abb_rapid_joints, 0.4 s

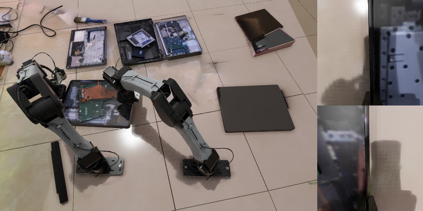R joints 51 131 109 -63 9 55, 309 115 40, 17 -3 -99, -7 -100 2, 5. L joints 39 116 85 -53 7 44, 326 468 44, 16 -3 -99, -10 -99 1, 5. Camera -146 -41 847, 47 2 -88, 2 -100 -1
T_ROB_R: MoveAbsJ [51.4,131.0,108.6,-62.7,8.6,54.9], vmax, fine, tool0;
T_ROB_R: g_MoveTo 4.7;
T_ROB_L: MoveAbsJ [39.0,115.8,85.4,-53.4,7.1,44.5], vmax, fine, tool0;
T_ROB_L: g_MoveTo 4.6;

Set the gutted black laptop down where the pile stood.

T_ROB_R: MoveAbsJ [51.2,130.4,114.2,-69.1,8.1,54.6], vmax, fine, tool0;
T_ROB_R: g_MoveTo 0.0;
T_ROB_L: MoveAbsJ [38.7,113.7,89.4,-58.9,6.4,43.5], vmax, fine, tool0;
T_ROB_L: g_MoveTo 0.0;
